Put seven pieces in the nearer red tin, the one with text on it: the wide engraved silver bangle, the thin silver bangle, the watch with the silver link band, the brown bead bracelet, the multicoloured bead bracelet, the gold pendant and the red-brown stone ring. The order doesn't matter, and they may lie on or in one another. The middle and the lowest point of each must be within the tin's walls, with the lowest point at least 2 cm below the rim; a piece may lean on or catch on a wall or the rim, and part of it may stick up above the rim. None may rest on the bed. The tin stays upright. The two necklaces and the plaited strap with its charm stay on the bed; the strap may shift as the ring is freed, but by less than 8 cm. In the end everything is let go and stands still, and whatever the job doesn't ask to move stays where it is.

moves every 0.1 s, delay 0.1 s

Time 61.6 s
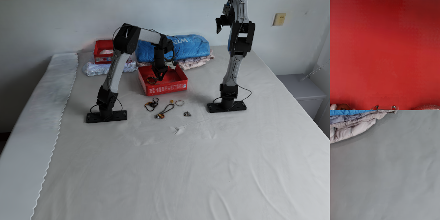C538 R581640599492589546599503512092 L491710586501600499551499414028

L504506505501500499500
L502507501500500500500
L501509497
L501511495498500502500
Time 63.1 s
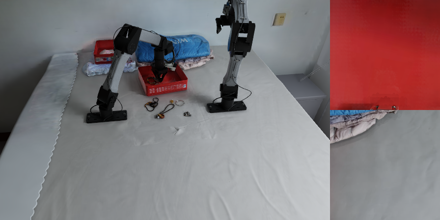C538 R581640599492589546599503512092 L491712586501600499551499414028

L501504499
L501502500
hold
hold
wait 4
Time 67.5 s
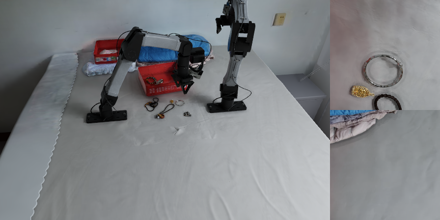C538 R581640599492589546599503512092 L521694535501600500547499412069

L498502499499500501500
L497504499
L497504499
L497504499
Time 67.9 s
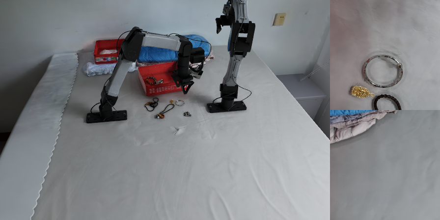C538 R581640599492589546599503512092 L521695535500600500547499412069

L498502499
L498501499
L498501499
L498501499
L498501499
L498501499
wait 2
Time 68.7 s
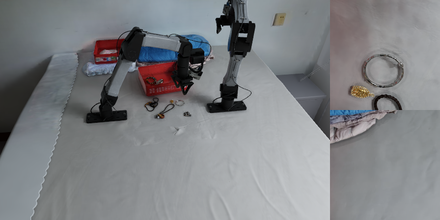C538 R581640599492589546599503512092 L521695535500600499547499412069

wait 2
L498512505500499500500
L495524510
L493531509
L493531507
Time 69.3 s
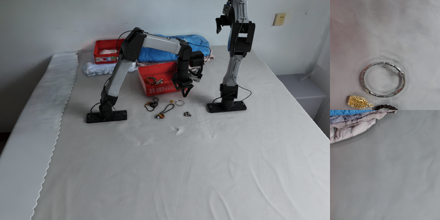C538 R581640599492589546599503512092 L521701535501600500547499412069

L496528502
L498526497
L498522498
L498519500
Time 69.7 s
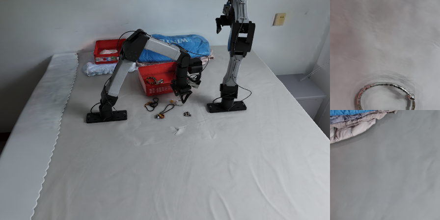C538 R581640599492589546599503512092 L520710536501600500547499412069

L499515500
L499512500
L499508500500500501495
L499505500500500501495
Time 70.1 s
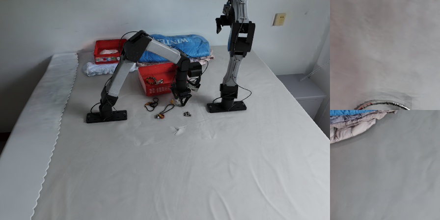C538 R581640599492589546599503512092 L519714535500600499547499412068

L500503501500500501492
L500502501500500501492
L500502501500500500492
L500502501500500500492
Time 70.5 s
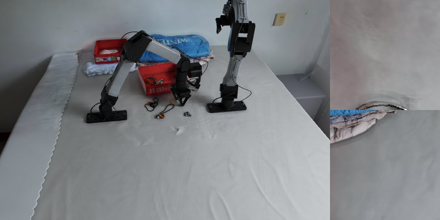C538 R581640599492589546599503512092 L519714535500600499547499412057

L500502500500500501492
L500502500500500501492
L500502500500500501492
L500502500500500501492
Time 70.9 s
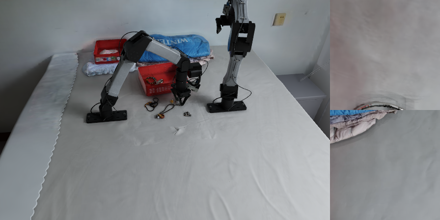C538 R581640599492589546599503512092 L519714535500600499547499412049

L500502500500500501495
L500502501500500501495
L506483502501500497506
L511464504502500493500
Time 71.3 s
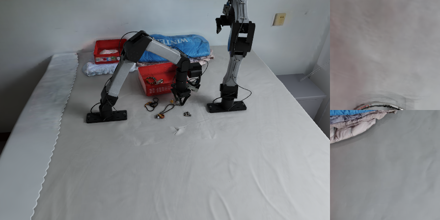C538 R581640599492589546599503512092 L519714535500600499547499412048

L512451504502500493500
L512441504502500492500
L510436504503500491500
L508435503503500491500
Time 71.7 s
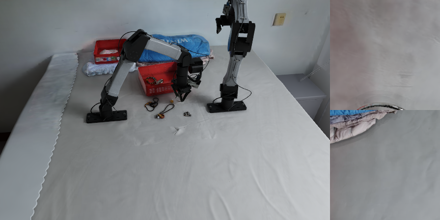C538 R581640599492589546599503512092 L519706535498600499547500412048

L506437503502500492500
L506440502502500492500
L505461502502500493500
L504478502502500495500
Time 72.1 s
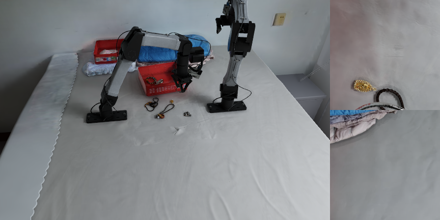C538 R581640599492589546599503512092 L520692536500600499547499412048

L501490501501500497500
L501493501
L499496500500500499500
L498498500
L498501500500500500500
L498503500499500501500
hold
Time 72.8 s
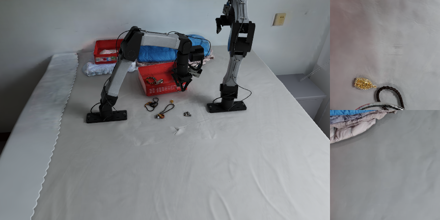C538 R581640599492589546599503512092 L520692535500600499547499412048

hold
hold
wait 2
L492493512501500498500
L484487523502501496500
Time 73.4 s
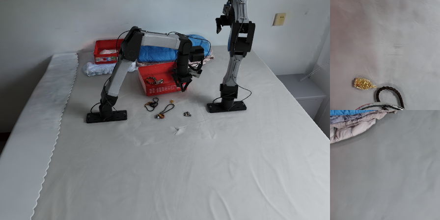C538 R581640599492589546599503512092 L520692535499600499547499412048

L481482528502502495500
L477478534503504494500
L476479534503507494500
L473484534503510496500
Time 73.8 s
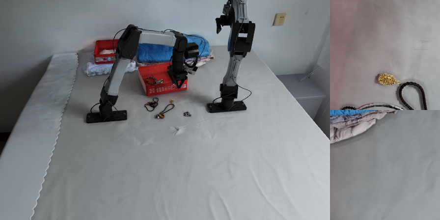C538 R581640599492589546599503512092 L513692543500600498547499411048

L472488534503512496500
L472488534503513496500
L471487534504514497500
L472487535504514497500
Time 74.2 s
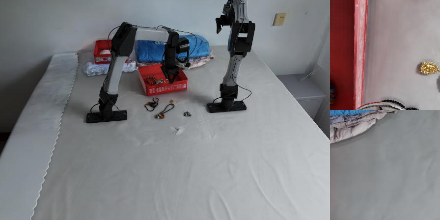C538 R581640599492589546599503512092 L504691554500600498539498408048

L472487535504514497500
L471489535504514497500
L471491534504514497500
L474502529503513499500
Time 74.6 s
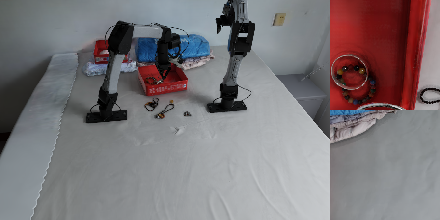C538 R581640599492589546599503512092 L495692566500600498529498404048

L478513524501512500500
L482519519500510501500
L484526516500508502500
L485530513500506502500
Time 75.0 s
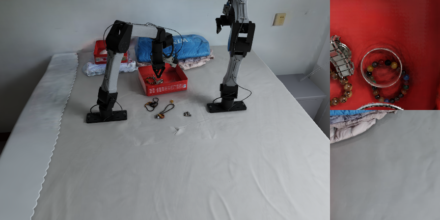C538 R581640599492589546599503512092 L489696574501600499520498402048

L487525509499504502500
L489521507
L492518507
L492517506
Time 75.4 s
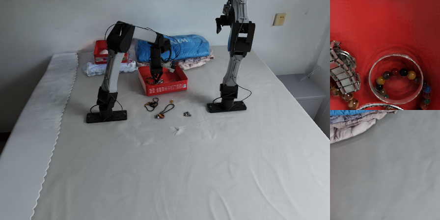C538 R581640599492589546599503512092 L486705576501600498516497401048

L492514505
L493512505
L493510504
L494508504
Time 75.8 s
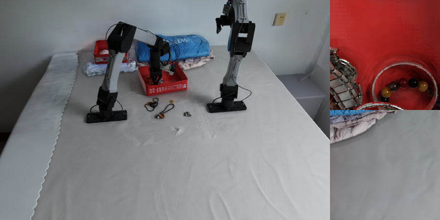C538 R581640599492589546599503512092 L485709577501600497515497401048

L496505501501501501500
L500502499
L501501497
hold
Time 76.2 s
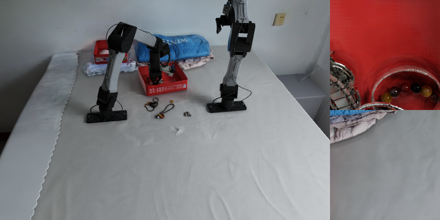C538 R581640599492589546599503512092 L485711577500600497515497401048

hold
hold
hold
hold
L501498500
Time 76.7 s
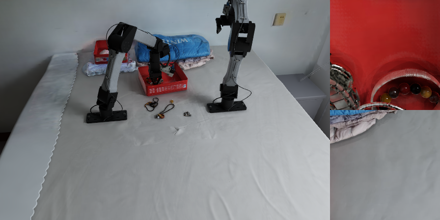C538 R581640599492589546599503512092 L485711577500600497515497401048

L501498500
L501498500500500499515
L501498500500500499515
L502484502502501498508
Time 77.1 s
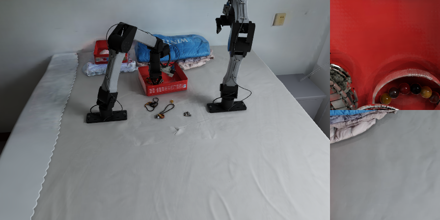C538 R581640599492589546599503512092 L485711577499600498514498401058

L504471504503503497500
L506457506505504495500
L510445511508505493500
L511439510508506493500
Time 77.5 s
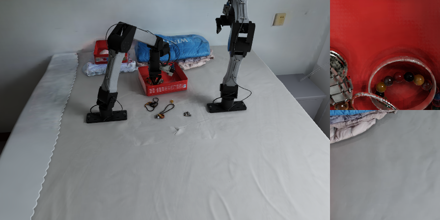C538 R581640599492589546599503512092 L484707576499600497513497401062

L508439505506508494500
L510449497505513496500
L512457492505517496500
L511471488503518497500
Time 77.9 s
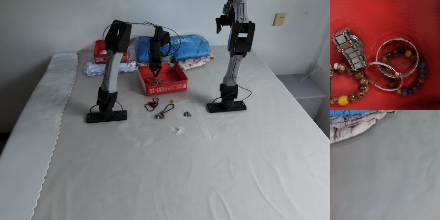C538 R581640599492589546599503512092 L486693576501600500506500400062

L507481488502517498500
L504487488501516499500
L503490486501516499500
L507490482501520499495
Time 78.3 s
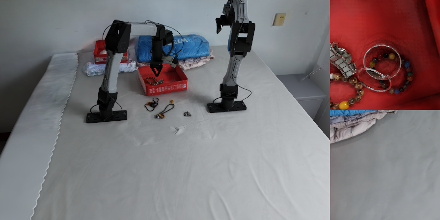C538 R581640599492589546599503512092 L489691572501600499489500401062

L512490479502524498495
L515490476502527498493
L514489474502528498500
L515489475502528497495
